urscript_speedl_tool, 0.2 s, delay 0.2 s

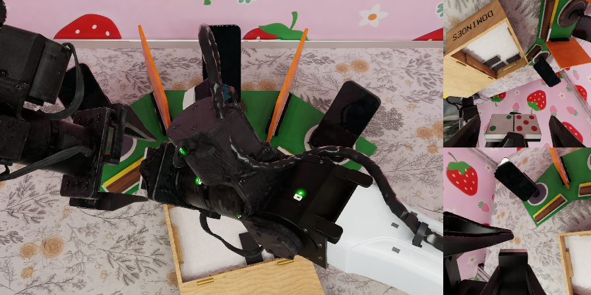R -84 503 280, -63 60 49, 74 67 13, 26. L -104 504 284, 63 75 20, 12 -34 93, 76. Camera 759, 0 85 53, 100 0 0

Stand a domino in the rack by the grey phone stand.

speedl(in_tool([0.000, 0.000, 0.000, 0.00, 0.00, 0.00]), a=5) # right
rq_move(213) # right
speedl(in_tool([0.000, 0.001, -0.001, 0.00, 0.00, 0.00]), a=5) # left
rq_move(51) # left
